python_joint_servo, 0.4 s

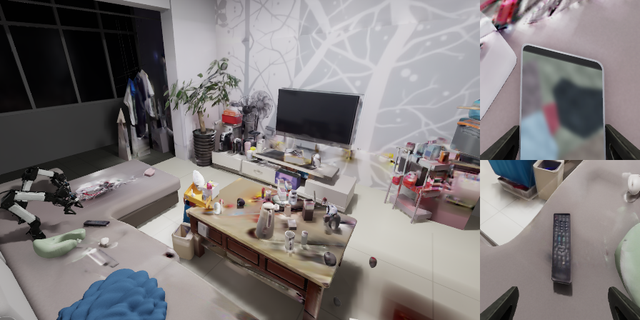R joints -11 67 39 -18 34 28, 288 -352 160, 47 -66 -58, -81 -59 1, 91. L joints 28 128 91 -55 33 93, 400 312 25, 23 -50 -84, -90 -43 0, 80. Camera -233 -2478 1366, 73 55 -40, 60 -80 0
right.servo_j([-0.192, 1.162, 0.684, -0.307, 0.591, 0.496])
right.gripper.move(0.091)
left.servo_j([0.494, 2.227, 1.583, -0.966, 0.582, 1.632])
left.gripper.move(0.080)

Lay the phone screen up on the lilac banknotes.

left.servo_j([0.492, 2.235, 1.546, -0.899, 0.571, 1.629])
left.gripper.move(0.094)
